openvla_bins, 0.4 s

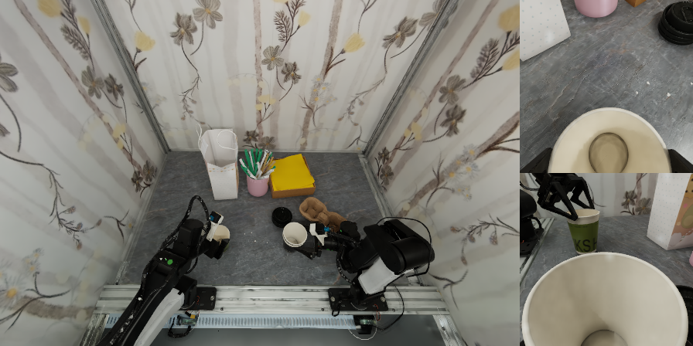R 146 250 816, -97 -8 22, 20 -75 63, 82. L -158 234 797, 38 -4 93, 85 42 -33, 88. Camera 883, 1 -63 -78

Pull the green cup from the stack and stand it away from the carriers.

128 128 128 128 128 128 217 128 128 128 128 128 128 255
